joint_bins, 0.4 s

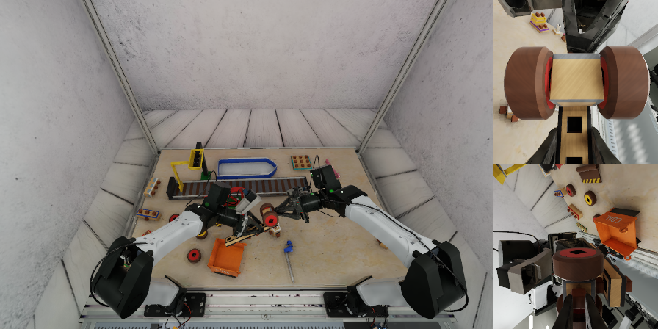R joints 24 79 60 -34 -59 71, 232 -43 233, -6 91 -41, -47 -39 -79, 13. L joints -30 79 46 -13 60 7, 200 16 185, -14 -92 -36, -84 -8 54, 31. Camera -125 54 880, 66 1 -75, 0 -100 -1

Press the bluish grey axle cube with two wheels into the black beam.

127 127 123 129 127 126 0 128 128 128 128 128 128 0
